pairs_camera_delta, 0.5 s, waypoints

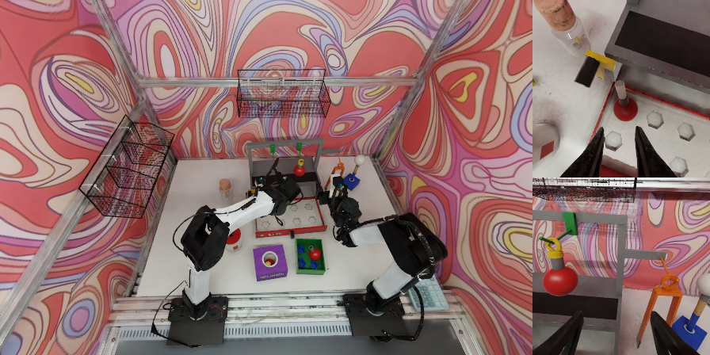R 247 15 892, -16 -79 59, 99 -15 6, 71. L -8 111 904, -25 7 97, 90 -34 25, 35. Camera 891, -1 -64 -77

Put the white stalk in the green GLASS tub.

R: position x=-1 y=+2 z=+1 rotation rx=-0.5 ry=+0.0 rz=-0.3 grip=+1 | L: position x=-5 y=-16 z=+14 rotation rx=+8.2 ry=-6.8 rz=-7.0 grip=+1
